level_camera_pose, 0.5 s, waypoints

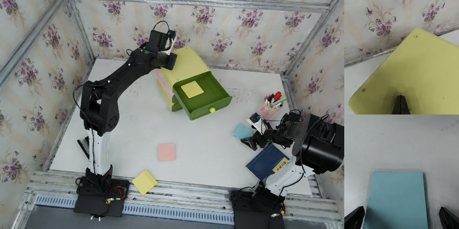R 376 855 470, -53 70 47, 66 0 75, 95. L 3 636 728, 36 61 71, 89 1 -45, 0. Camera 875, 1 83 56, 100 -2 0
R594714367447570547566500575095 L501659432536561571589501455000

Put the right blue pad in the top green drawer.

R593716366446571545566503575096 L501662431535564568589500454001
